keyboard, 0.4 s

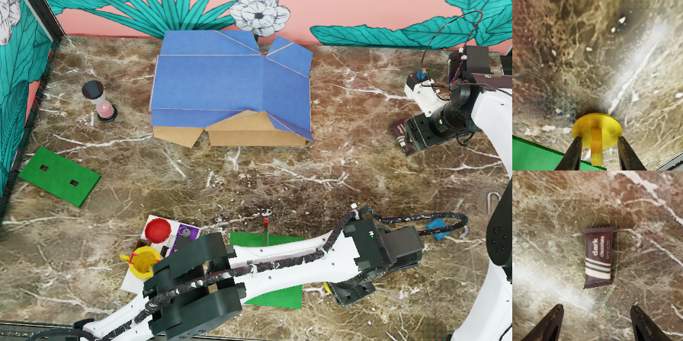R 325 800 441, -10 97 24, 93 1 37, 60. L 134 845 153, -1 100 0, 45 0 -89, 34. Camera 873, -2 91 42, 100 2 0

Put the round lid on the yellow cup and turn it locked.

L> s1
